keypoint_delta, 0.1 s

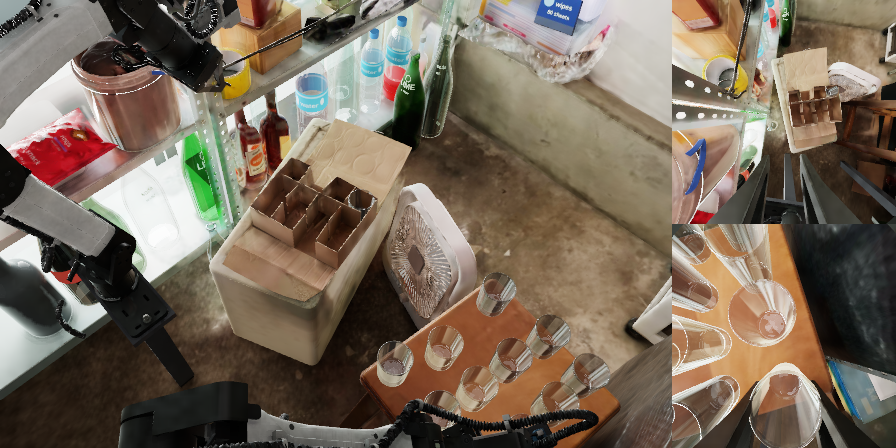R 199 793 136, 47 87 17, 33 1 -94, 50. L -195 586 666, 29 89 36, 78 0 -63, 32. Camera 960, 0 83 56, 100 0 0

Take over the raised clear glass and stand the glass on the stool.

R501498499522496461493496543 L500509505488505496493505487
